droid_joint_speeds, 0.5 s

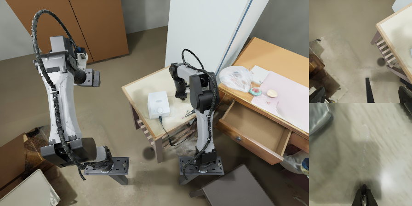R joints 14 127 95 -64 15 113, 391 -180 14, -4 -28 -96, -99 15 0, 8. L joints 14 76 98 -83 5 12, 274 283 308, 48 3 -88, 2 -100 -3, 93. Camera -171 6 835, 54 -1 -84, 0 -100 1

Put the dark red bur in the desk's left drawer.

[0.00, -0.05, 0.11, -0.15, 0.00, -0.01, 1.00, 0.00, 0.00, 0.00, 0.00, 0.00, 0.00, 0.00]
